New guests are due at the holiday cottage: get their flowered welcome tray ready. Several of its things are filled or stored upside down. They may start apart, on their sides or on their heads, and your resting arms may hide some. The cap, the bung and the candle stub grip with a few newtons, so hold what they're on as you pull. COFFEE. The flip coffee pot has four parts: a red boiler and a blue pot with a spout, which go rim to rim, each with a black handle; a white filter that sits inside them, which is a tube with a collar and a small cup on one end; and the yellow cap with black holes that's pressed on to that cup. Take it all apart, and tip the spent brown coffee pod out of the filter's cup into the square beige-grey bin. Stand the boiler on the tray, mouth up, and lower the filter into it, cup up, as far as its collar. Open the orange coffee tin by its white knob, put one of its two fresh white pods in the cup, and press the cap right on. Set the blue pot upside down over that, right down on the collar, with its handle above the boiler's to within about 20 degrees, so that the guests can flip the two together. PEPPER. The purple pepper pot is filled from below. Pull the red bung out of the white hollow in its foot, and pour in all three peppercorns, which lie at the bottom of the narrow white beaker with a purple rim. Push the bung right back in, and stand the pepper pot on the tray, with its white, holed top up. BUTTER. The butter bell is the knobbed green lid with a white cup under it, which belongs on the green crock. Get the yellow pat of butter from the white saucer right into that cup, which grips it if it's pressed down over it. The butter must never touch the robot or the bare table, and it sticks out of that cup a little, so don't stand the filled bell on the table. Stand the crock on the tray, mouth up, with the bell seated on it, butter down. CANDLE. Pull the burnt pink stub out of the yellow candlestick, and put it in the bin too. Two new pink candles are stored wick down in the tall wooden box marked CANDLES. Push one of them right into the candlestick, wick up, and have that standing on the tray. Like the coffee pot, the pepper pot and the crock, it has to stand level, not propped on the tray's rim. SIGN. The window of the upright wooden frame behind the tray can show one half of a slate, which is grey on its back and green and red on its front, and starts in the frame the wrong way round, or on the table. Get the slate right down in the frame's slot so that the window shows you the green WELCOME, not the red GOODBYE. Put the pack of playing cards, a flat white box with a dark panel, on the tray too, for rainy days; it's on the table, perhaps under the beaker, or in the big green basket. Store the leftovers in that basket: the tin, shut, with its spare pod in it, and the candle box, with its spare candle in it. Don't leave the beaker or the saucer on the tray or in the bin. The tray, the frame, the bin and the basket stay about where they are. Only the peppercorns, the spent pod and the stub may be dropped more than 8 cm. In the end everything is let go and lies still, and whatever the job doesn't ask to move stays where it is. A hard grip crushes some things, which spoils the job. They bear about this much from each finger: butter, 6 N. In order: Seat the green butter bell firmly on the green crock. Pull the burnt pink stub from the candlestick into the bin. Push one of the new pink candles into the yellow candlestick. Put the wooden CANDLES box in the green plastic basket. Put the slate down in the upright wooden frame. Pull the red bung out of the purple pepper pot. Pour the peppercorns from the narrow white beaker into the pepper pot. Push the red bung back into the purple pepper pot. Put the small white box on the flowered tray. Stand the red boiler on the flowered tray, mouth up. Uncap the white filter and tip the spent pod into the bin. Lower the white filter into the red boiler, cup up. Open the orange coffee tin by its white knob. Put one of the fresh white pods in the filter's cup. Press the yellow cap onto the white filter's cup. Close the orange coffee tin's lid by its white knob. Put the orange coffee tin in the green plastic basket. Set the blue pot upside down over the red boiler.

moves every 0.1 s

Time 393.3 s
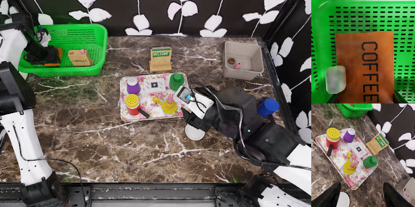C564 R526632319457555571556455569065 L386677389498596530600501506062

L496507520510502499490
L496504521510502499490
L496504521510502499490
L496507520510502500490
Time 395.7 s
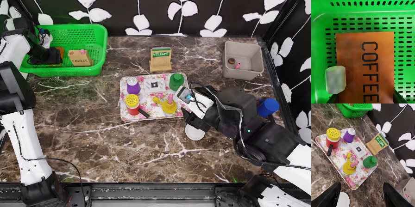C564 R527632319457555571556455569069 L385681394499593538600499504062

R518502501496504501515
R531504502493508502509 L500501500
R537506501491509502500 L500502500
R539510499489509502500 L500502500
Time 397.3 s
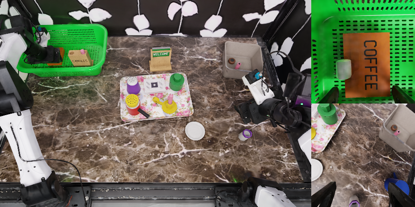C564 R579646325486578561589483543080 L384676393499592540600500504078

R531514501491505504500 L503480487
R531514501491506504500 L503493488496500499500
R531514501491506504500 L503500487495500499500
R531515502491506504500 L503500488496500499500
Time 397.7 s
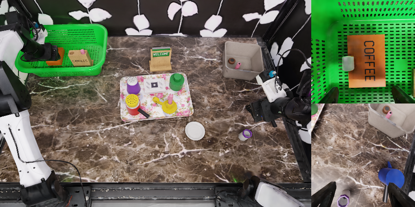C564 R592652326490583554594489534080 L384673392499592540600500504078

R532516502491506504500 L503499489496500499500
R532517501491507504500 L502497491497500499500
R531518501491507504500 L501493496
R519512500493504503500 L500493499
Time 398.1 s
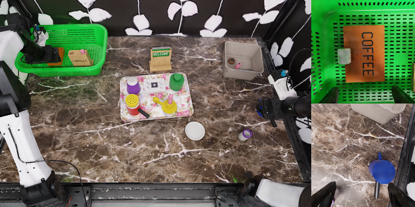C564 R604657327493587548597495524080 L385674389500593537600499504078

R517512500494503503500 L499494500
R516511499494503502500 L499497501
R519512499494504502500
R514510498494503502500
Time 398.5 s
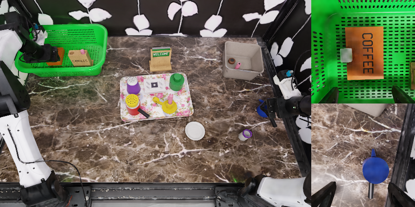C564 R609661328494589544598497520080 L385672389500593537600499504078

R511508498495502501500
R509507499496502501500
R509508498495502502500
R509508498496502502500
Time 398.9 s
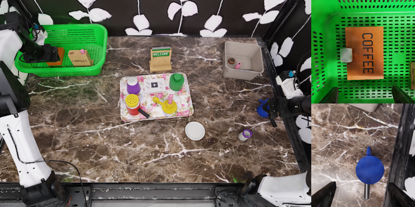C564 R613663328494591542599498517080 L385672389500593537600499504078

R508507498496502502500
R507507497496502501500
R507506498496502501500
R506505498496501501500
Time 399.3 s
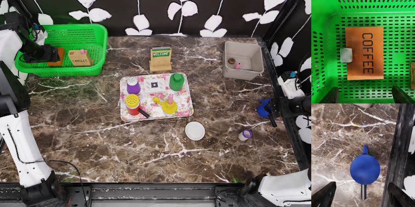C564 R615664328495591540599499515080 L385672389500593537600499504078

R504504498497501501500
R502503498
R500503497
R500503497
R499503497
R499503497
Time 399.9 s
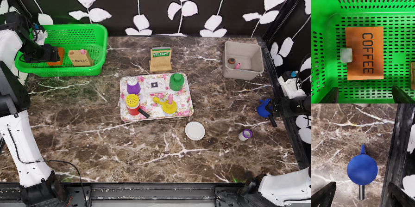C564 R616665328496592540599499514080 L385672389500593537600499504078

R499502497
R499501497
R499501498
R499501498
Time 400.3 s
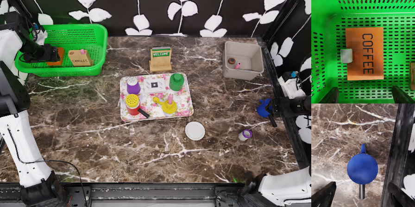C564 R616665328495592538599500514080 L385672389500593538600499504078

hold
hold
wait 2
R499508504
R498516508
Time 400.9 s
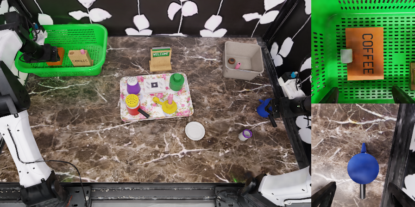C564 R616666328494592538599500514080 L385672389500593538600499504078

R497524512
R497528512
R495526511
R496521510
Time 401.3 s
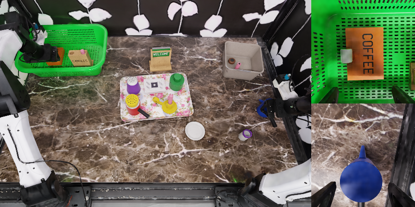C564 R616673330494593537599501514080 L385672389500593538600499504078

R497517509
R497515507
R496514505
R496511504
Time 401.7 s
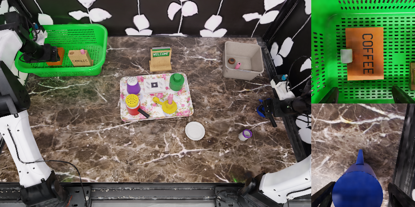C564 R617677333495592538599500514080 L385672389500593538600499504078

R495511504
R495512503
R494513503
R494512502
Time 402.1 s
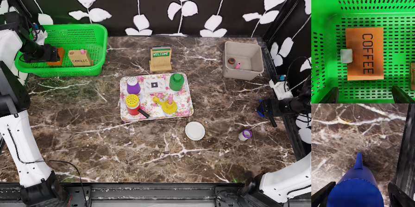C564 R617679334495592538599500514080 L385672389500593538600499504078

R494509501
R494507500
R494506499
R494506498
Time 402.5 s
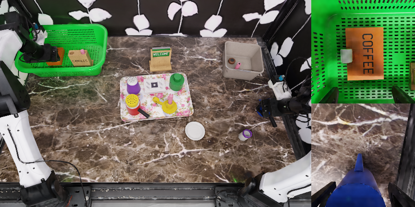C564 R616680334495592538599500514080 L385672389500593538600499504078

R495505499
R498502500
hold
hold
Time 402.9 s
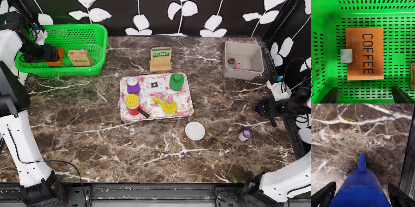C564 R615680334495592538599500514080 L385672389500593538600499504078

hold
hold
R499501499500499500464
R500501499500499500464
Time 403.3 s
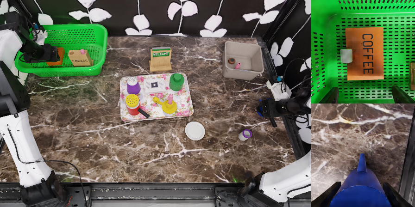C564 R615680334495592538599500514061 L385672389500593538600499504078

R500500500500499500481
R500500500500499500489
R500500500500500500489
R500500500500500501489
R500497500
R500493500
R500487500
R500482501
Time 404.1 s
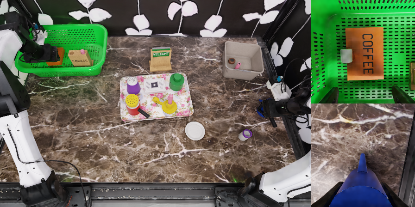C564 R615680333494593537599501514057 L385672389500593538600499504079

R501473502
R502465503
R503467504504500498490
R503473504504500498490
